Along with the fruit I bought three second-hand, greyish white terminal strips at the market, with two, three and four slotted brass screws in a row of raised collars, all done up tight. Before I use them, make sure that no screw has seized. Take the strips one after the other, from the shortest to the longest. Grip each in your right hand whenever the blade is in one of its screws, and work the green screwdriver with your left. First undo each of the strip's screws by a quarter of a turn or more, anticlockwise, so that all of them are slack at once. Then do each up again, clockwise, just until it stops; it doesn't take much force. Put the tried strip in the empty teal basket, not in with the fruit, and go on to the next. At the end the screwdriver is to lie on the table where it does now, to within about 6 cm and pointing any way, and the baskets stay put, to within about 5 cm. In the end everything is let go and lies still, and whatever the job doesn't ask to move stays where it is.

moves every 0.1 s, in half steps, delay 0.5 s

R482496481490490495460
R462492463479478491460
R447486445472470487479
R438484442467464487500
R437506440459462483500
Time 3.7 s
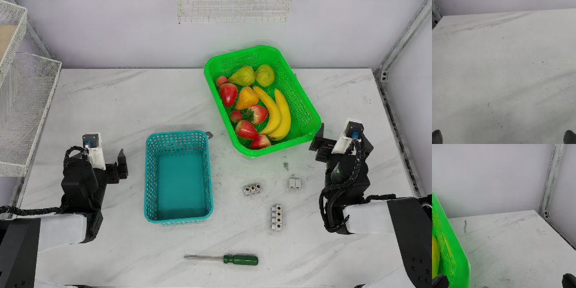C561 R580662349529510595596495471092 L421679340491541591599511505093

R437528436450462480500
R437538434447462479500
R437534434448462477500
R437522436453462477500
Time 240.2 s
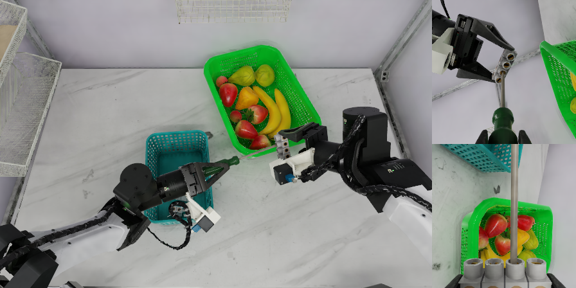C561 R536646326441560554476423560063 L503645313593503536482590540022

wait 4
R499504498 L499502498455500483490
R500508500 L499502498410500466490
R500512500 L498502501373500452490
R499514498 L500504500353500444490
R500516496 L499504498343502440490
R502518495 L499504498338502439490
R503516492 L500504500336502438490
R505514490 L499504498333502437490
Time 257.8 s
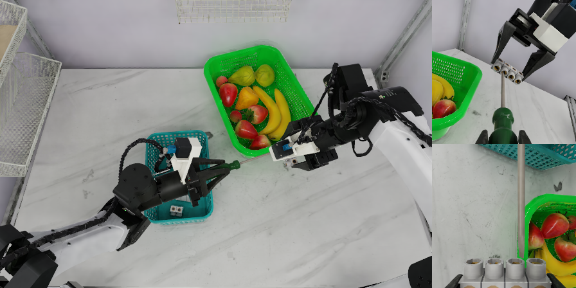C561 R539649323454588513468470590063 L503644313594501535534471410022

hold
hold
R503488490
R506480483
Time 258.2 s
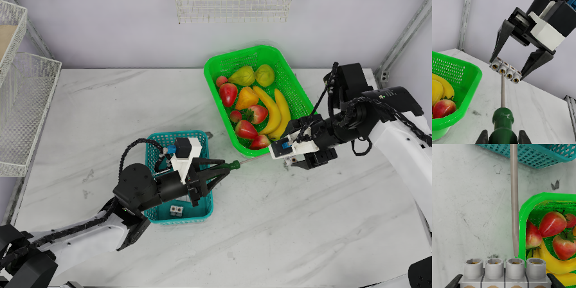C561 R539649324454587514470469590063 L503644313594501535534471410022

R506480483
R505480485
R503486492
R502492499
R500496504
R498500507
R498500507
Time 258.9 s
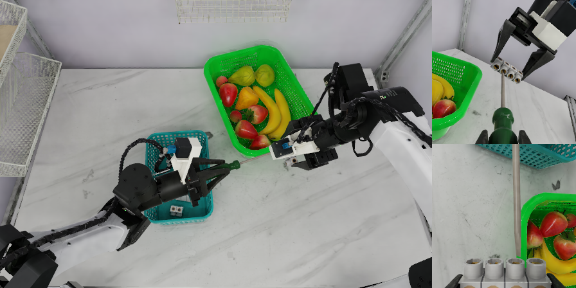C561 R539648323454588513470470590063 L503644313594501535534471410022

R498500507
R500500504
R500500504
hold
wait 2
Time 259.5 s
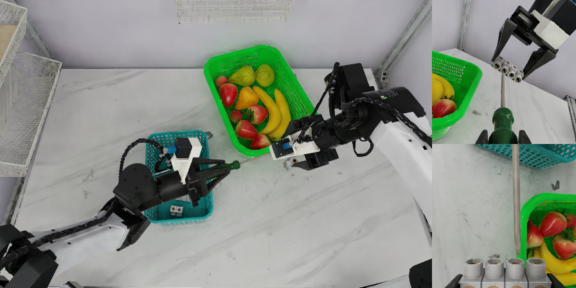C561 R539648323454587514470470590063 L503645313594501535534471410022

R499496503
R499494503
R499494503
R499496503
hold
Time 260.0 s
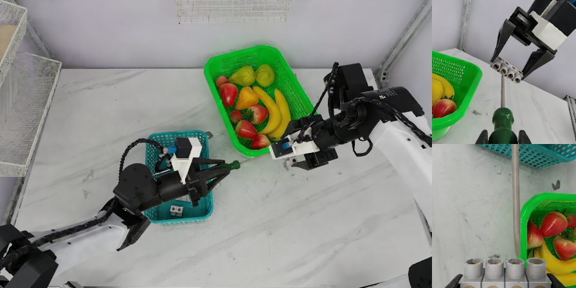C561 R539649323454588513470470590063 L503645313594501535534471410022

hold
hold
R503492492
R505484485
R506484487
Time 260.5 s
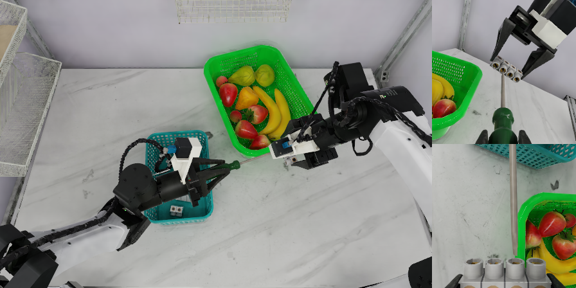C561 R539648324454587514470470590063 L503645313594501535534471410022

R506486487
R503490492
R502496495
R500500500
R499504503
R499504503
R499504503
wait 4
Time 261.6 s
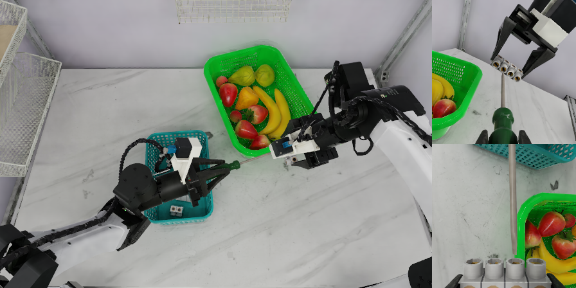C561 R539648324454587514470469590063 L503645313594501535534471410022

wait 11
R496502495497498499490
R491502493497496499490
R486502490497494499490
R485500489
R490498491
R493496492
R493494492
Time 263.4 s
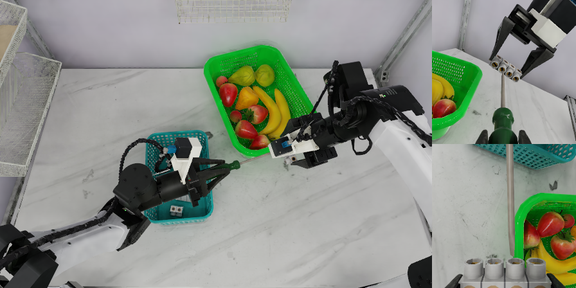C561 R539648324454587514469469590063 L503645313594501535534471410022

R493494492
R493494492
R493494492
R493494492
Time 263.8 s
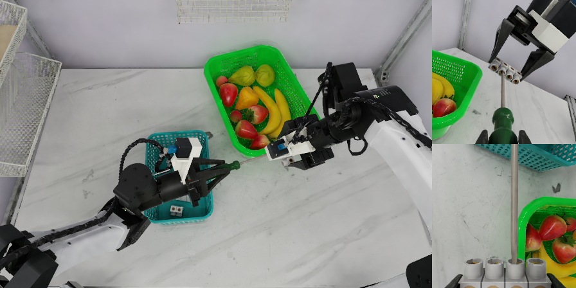C561 R538649324455588513467470589063 L503645313594501535534471410022

R493494492
R493494492
R493494494
R493494494
R493494494
R493494494
R493494494
R494494496
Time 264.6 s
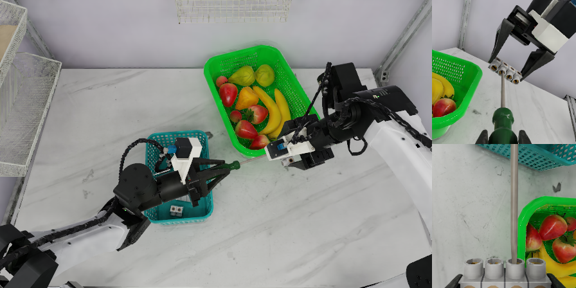C561 R538649324455588513467470590063 L503645313594501535534471410022

R494494496
R494494496
R494494496
R494496496
R495496498
R495496498
R495496498
R495496498
R495496498
R495496498
R495496498
R495496498
R495496498
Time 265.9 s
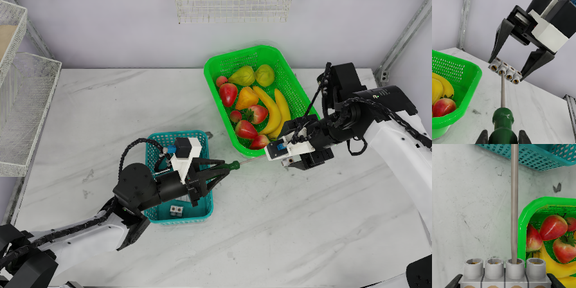C561 R537648323455588513467470590063 L503645313594501534533471410022

R495498498
R497498497
R497498497
R497498497
R497498497
R497500497
R497500497
R512500504501502502490
R523500510501506502490
R533500513501510502490
R541500517501512502490
R546504519502514499490
R555508526503516492490 L500504500
R557512526503516490490 L500506500
R555514526503514486490 L501506502
R555516526504514483490 L499506503
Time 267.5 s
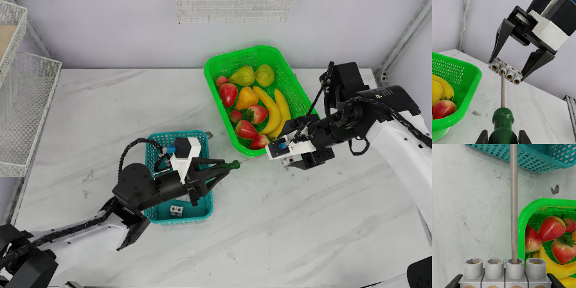C561 R537648323452587512468470590063 L503644313594500534533471410022

R553516527504514483490 L498508501
R553516527506514483490 L498508501
R553516527506514483490 L499508503
R553516527506514483490 L498508501
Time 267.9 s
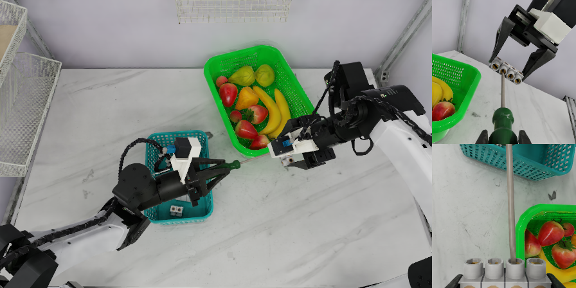C561 R537646322448584511471470591063 L504644313594499534532472410022

R548506525504512483490 L498506501
R537498520504508483490 L499504498
R526496514505504485490 L500498496
R521504511503504486490 L500494496
R521514509501504487490 L500494496
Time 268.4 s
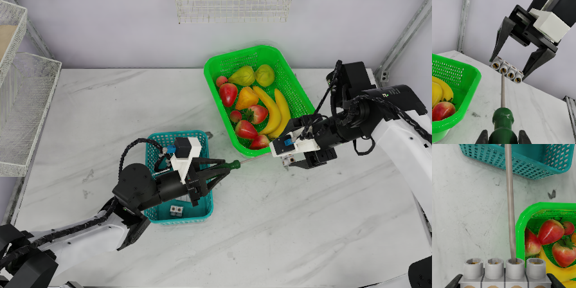C561 R539646323448584512473470592063 L503644313594500535533471410022

R521514511501504487490 L500494496
R521514511501504487490 L501492497
R521514511501504487490 L501494497
R519512510502504489490 L499494498
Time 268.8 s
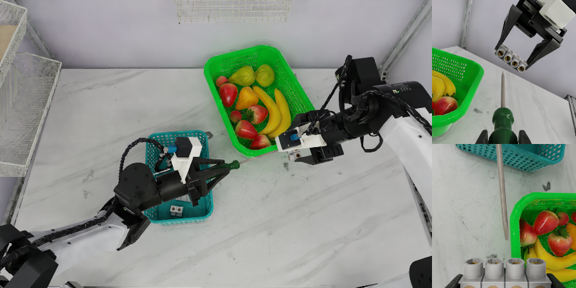C561 R541644324449585515475469592063 L503645313593502536535470411022

R514510510501502491490 L499494498
R507508508 L499496498
R502506506 L501498497
R500504504
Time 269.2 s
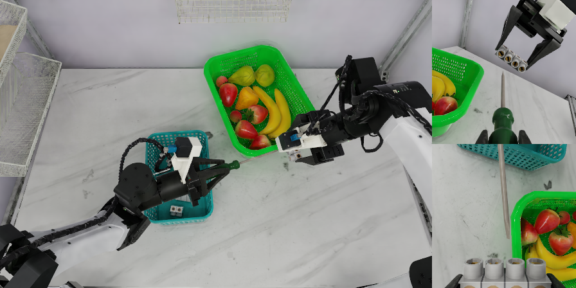C561 R542645325451586515474469592063 L503645313593502536535470411022

R499504503
hold
hold
hold
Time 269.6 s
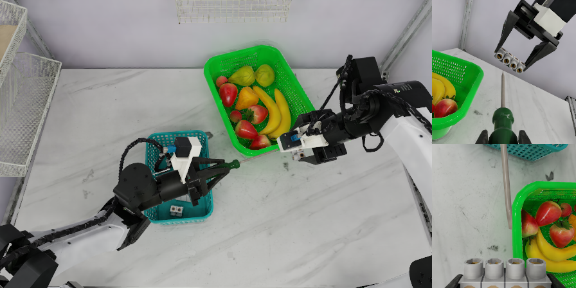C561 R544645325455588516474470592063 L503645313593501536534471411022

hold
R490502497
R485506495
R480508493
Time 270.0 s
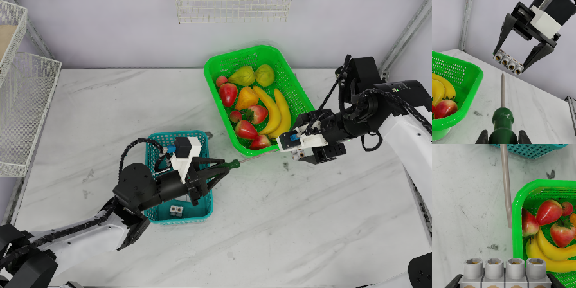C561 R544646326455588516474470592063 L503644313594501535534471410022

R480510493
R479512489
R481512488
R481510490
R486508490
R490502491
R495500491
R496500491
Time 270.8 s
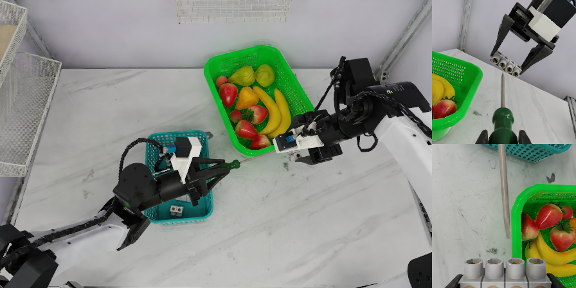C561 R541647326454588515473470591063 L503644313594501535534471410022

R496500491
R496500491
R497496493
R497494497
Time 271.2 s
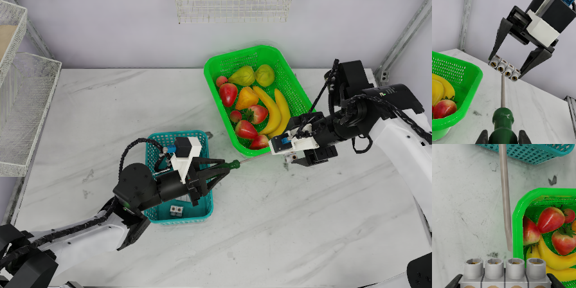C561 R540648325454588515473470592063 L503644313594501535534471410022

R499496498
hold
hold
hold
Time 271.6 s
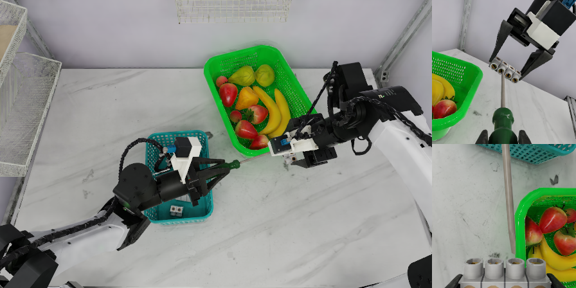C561 R540649324455588515474471592063 L503644313594501535534471410022

hold
hold
R495500498
R490500495500496500490
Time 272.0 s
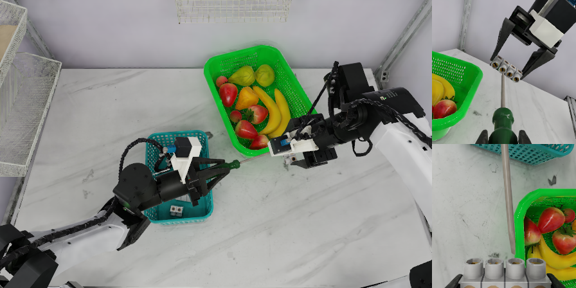C561 R539648324455588516475470592063 L503644313594501535534471410022

R485500493
R482500492500494500490
R487500494
R492500497
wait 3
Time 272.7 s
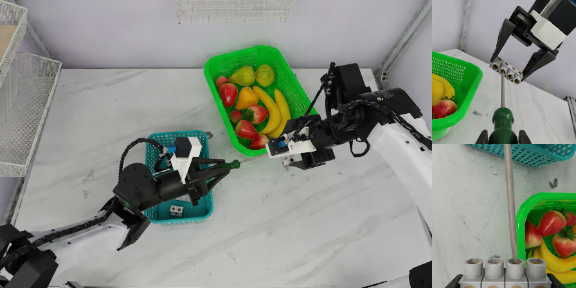C561 R538648323454588515473470591063 L503644313594501535534471410022

R499500503 L500500500543500518490
R498500505 L500500500588500535490
R497500508 L500502500625500549490
R495498510 L500500500645500556490
R493496511 L500500500656498561490
R494494513 L499500503660498562490
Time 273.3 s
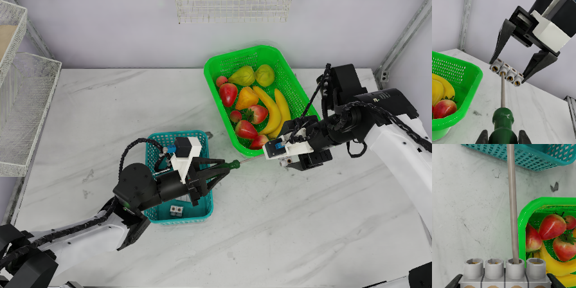C561 R537648323454588515472470591063 L503644313594501535534474410022

R494494513 L499502503663498563490
R493492511 L497500503663498563490
R495492508 L499500503663496563490
R495492508 L499500503663498563490
